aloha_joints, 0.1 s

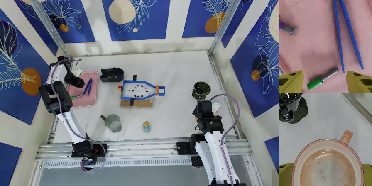R joints 1 29 27 -53 27 28, 165 -383 112, 51 -45 -73, -60 -80 7, 82. L joints 17 118 98 -60 4 41, 421 427 87, 19 0 -98, -38 -92 -8, 51. Camera -177 -33 935, 52 4 -86, -1 -100 -5
[0.303, 2.053, 1.705, -1.041, 0.062, 0.716, 0.55, 0.011, 0.498, 0.475, -0.931, 0.478, 0.482, 0.88]

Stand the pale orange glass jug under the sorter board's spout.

[0.382, 2.090, 1.794, -1.197, 0.086, 1.241, 0.56, 0.014, 0.433, 0.548, -1.046, 0.150, 0.149, 0.73]
